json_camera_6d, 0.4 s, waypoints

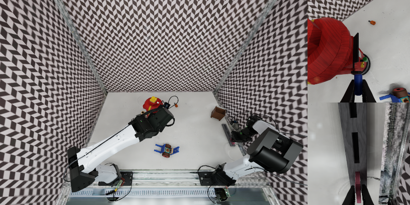R 572 272 751, 1 63 78, 100 2 -3, 13. L 28 90 623, 17 -11 98, 85 52 -9, 12. Camera 797, -1 -63 -78
{"right": {"position": [0.572, 0.272, 0.751], "rotation": [0.034, -0.779, 0.626, 0.999, 0.022, -0.027], "gripper": 0.013}, "left": {"position": [0.028, 0.090, 0.623], "rotation": [0.498, -0.847, -0.187, 0.850, 0.519, -0.090], "gripper": 0.012}}

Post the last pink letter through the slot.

{"right": {"position": [0.571, 0.264, 0.741], "rotation": [0.035, -0.780, 0.625, 0.999, 0.019, -0.033], "gripper": 0.000}, "left": {"position": [0.028, 0.090, 0.623], "rotation": [0.498, -0.847, -0.186, 0.850, 0.519, -0.090], "gripper": 0.007}}
